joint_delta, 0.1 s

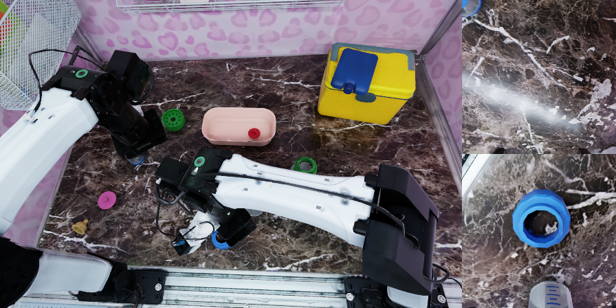R joints 69 117 98 -73 0 -63, 139 53 104, -2 -3 -100, 75 66 -4, 82. L joints -15 87 78 -71 0 -43, 288 224 174, 15 -4 -99, 45 -89 10, 44. Camera -4 -8 699, 46 9 -88, 4 -100 -8

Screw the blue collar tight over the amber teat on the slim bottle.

R517514493527501531501 L500500500500500500501
